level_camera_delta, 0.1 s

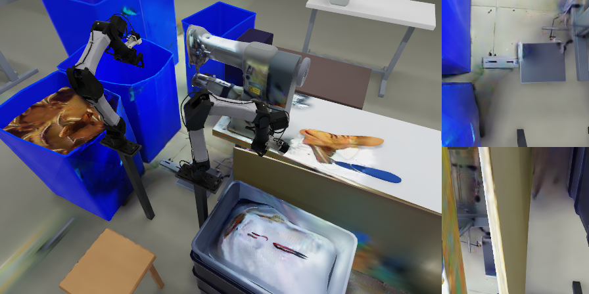R 186 910 788, 15 98 11, -47 17 -86, 45. L -423 715 1185, 24 88 41, 88 -2 -47, 92. Camera 1021, 0 75 66, 100 0 0

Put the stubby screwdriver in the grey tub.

R494488537503505499501 L500500500
